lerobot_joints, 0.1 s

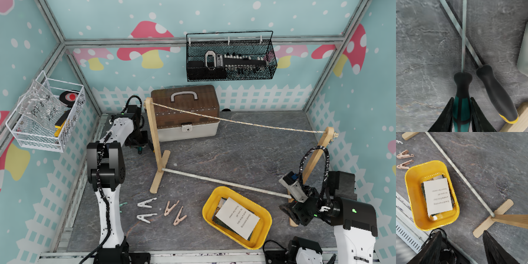R joints -16 40 53 -81 -28 -49, 146 -263 211, 44 36 -82, 63 -78 0, 59. L joints 0 133 109 -56 -2 -8, 492 307 39, 18 3 -98, 14 -99 -1, 24. Camera -112 34 930, 61 -1 -79, -1 -100 0
{"right_j1.pos": -15.8, "right_j2.pos": 40.2, "right_j3.pos": 53.2, "right_j4.pos": -80.6, "right_j5.pos": -28.3, "right_j6.pos": -49.2, "right_grip.pos": 64, "left_j1.pos": -0.4, "left_j2.pos": 133.0, "left_j3.pos": 109.1, "left_j4.pos": -55.7, "left_j5.pos": -2.1, "left_j6.pos": -8.1, "left_grip.pos": 26}

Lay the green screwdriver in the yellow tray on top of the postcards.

{"right_j1.pos": -15.8, "right_j2.pos": 40.2, "right_j3.pos": 53.2, "right_j4.pos": -80.6, "right_j5.pos": -28.3, "right_j6.pos": -49.2, "right_grip.pos": 64, "left_j1.pos": -0.4, "left_j2.pos": 130.7, "left_j3.pos": 110.1, "left_j4.pos": -56.2, "left_j5.pos": -1.7, "left_j6.pos": -7.7, "left_grip.pos": 13}
